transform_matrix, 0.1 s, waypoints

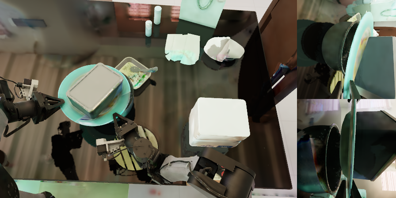R 306 118 144, 80 59 -6, 7 0 100, 7. L 345 315 158, 49 -69 -53, 28 -46 84, 14. Camera 7 13 903, 44 0 -90, 3 -100 2
right matrix: -0.593 0.074 0.802 0.306 0.804 -0.002 0.595 0.118 0.045 0.997 -0.058 0.144; gripper: 0.007
left matrix: 0.826 0.276 0.491 0.345 0.562 -0.459 -0.688 0.315 0.035 0.844 -0.535 0.158; gripper: 0.014

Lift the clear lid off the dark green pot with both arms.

right matrix: -0.644 0.037 0.764 0.301 0.765 0.039 0.643 0.131 -0.006 0.999 -0.053 0.164; gripper: 0.000
left matrix: 0.827 0.259 0.500 0.326 0.562 -0.434 -0.704 0.326 0.035 0.863 -0.504 0.167; gripper: 0.000
